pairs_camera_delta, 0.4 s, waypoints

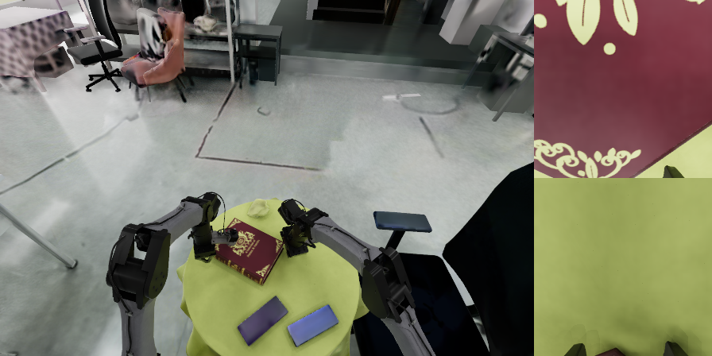R 81 257 919, -17 54 83, 27 83 -48, 49. L -213 267 879, -4 74 67, 25 66 -71, 51. Camera 850, 2 -71 -71

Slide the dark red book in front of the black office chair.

R: position x=-31 y=-5 z=-2 rotation rx=+2.9 ry=-2.5 rz=+2.1 grip=+1 | L: position x=+41 y=-2 z=+11 rotation rx=+1.9 ry=+2.9 rz=-3.6 grip=-1
